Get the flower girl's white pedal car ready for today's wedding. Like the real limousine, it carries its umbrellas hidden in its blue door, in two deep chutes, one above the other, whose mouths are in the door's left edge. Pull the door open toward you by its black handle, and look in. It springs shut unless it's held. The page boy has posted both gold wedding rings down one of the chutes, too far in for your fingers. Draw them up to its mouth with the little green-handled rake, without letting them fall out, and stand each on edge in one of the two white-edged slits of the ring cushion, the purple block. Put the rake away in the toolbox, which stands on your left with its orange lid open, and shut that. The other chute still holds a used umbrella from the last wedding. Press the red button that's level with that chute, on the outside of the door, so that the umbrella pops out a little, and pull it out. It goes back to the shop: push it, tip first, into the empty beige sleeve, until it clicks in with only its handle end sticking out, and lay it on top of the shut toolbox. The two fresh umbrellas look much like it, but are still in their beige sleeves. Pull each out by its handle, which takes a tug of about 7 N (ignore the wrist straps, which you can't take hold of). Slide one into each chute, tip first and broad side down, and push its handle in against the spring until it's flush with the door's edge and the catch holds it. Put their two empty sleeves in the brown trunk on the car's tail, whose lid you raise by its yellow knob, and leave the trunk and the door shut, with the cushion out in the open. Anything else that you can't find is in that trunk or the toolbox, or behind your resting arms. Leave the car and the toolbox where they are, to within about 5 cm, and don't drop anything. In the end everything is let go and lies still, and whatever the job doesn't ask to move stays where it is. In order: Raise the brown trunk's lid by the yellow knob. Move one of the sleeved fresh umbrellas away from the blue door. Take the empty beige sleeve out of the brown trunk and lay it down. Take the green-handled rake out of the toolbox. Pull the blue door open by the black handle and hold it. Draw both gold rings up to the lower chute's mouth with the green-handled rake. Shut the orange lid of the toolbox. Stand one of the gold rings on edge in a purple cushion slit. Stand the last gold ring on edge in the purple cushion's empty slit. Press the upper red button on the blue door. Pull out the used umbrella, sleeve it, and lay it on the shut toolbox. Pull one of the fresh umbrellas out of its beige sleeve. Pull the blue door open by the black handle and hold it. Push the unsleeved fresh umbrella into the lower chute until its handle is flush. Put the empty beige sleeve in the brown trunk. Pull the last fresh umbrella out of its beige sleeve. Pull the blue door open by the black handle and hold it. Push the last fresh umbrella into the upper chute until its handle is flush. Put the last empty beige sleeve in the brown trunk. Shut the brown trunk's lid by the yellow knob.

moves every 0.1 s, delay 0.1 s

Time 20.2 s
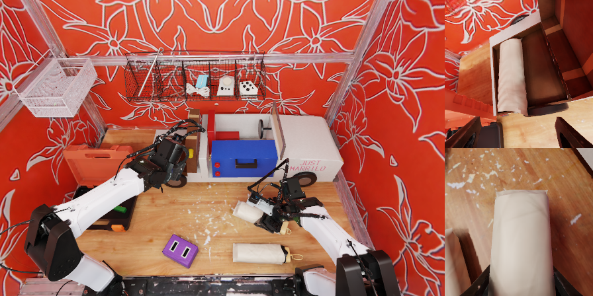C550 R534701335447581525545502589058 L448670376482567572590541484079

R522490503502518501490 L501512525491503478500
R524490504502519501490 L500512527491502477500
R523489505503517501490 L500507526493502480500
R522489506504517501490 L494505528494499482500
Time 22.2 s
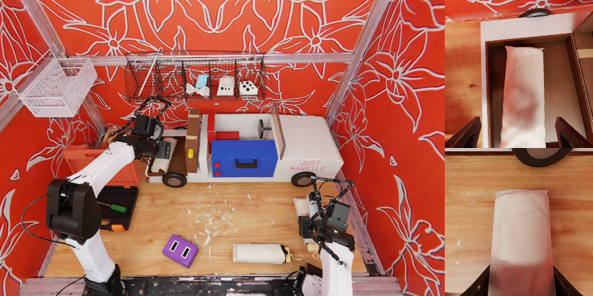C550 R579702332500582558600501499058 L437680397503581558599503490079

R542486505510530495490 L505493499
R541487504510530495490 L505493499
R541487503510530495490 L504493499
R540487503510530495490 L504493499
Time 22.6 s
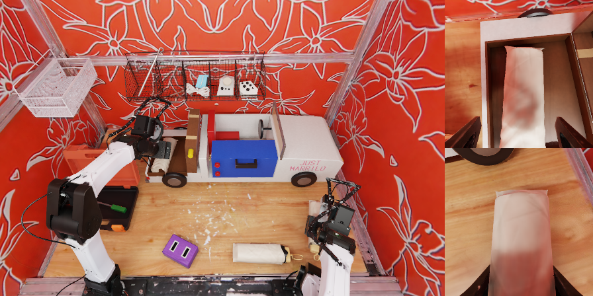C550 R589704329519582555595500468058 L437680397504581558599503490079

R540487502510530494490 L503494499
R537488503510528494490 L502495499
R537489504511527493490 L502496499
R528497505509519493490 L501496499
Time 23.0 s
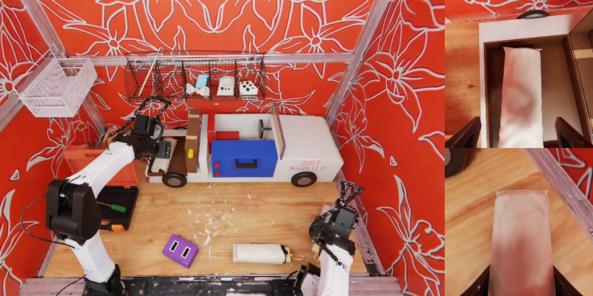C550 R596706327532581549584500446058 L437680397504581558599502490079

R521501507508512494490 L502496499
R516498509508507494490 L502496500
R514495510509504494490 L502496500
R513492511509503493490 L501496500
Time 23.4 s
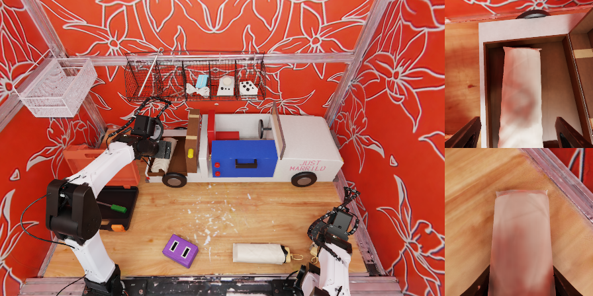C550 R598713325535582545580499440058 L437680396504581558599502490079

R511495509507503494490 L501496500
R509496507505503495490 L501496500
R509497506504503496490 L501496500
R509498504503503497490 L501496500
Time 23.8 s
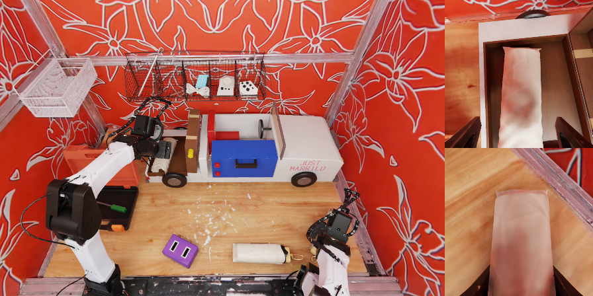C550 R599713326537580548579500439058 L437679396504581558599502490079

R508497503503503497490 L501496500
R506497502503502497490 L501497499
R505497502503502497522
R505497502502502497522
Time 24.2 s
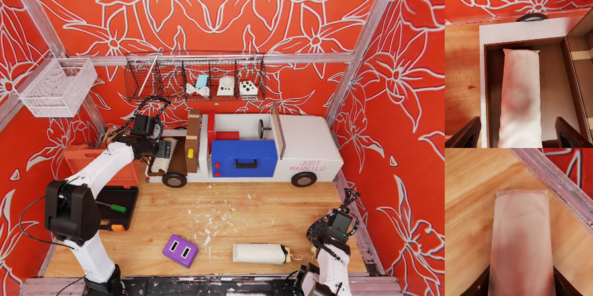C550 R599714327537579548579500439059 L437678396505580559599502489079

R505497502502502497519
R507493503503502497500
R508492504504503497500
R507492504504502497500
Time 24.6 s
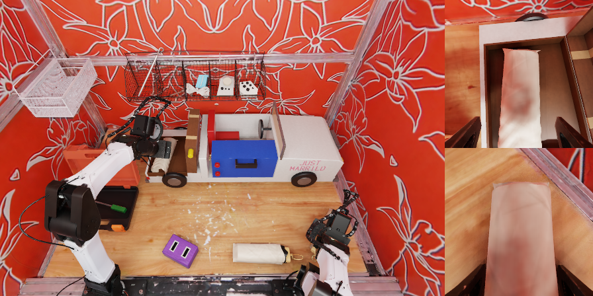C550 R599715326537581546579499439078 L438678396505580559599502489079

R503492504503500498500
R500491504502499499500
R499492504502499500500
R501491505
R502491505
